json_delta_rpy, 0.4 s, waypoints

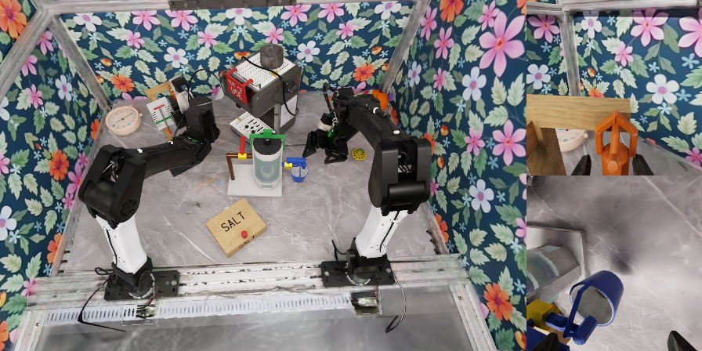R 332 -222 126, 4 40 -92, -7 -91 -40, 73. L 480 197 263, 81 58 0, 58 -81 -1, 29. Camera -188 -35 875, 53 -2 -85, -5 -100 -1

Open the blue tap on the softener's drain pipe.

{"right": {"position": {"x": 5.8, "y": -3.8, "z": 11.0}, "rotation": {"roll": 0.8, "pitch": -0.1, "yaw": 0.0}, "grip": 0.82}, "left": {"position": {"x": 1.9, "y": 1.0, "z": -0.7}, "rotation": {"roll": 0.0, "pitch": 0.0, "yaw": 0.3}, "grip": 0.33}}
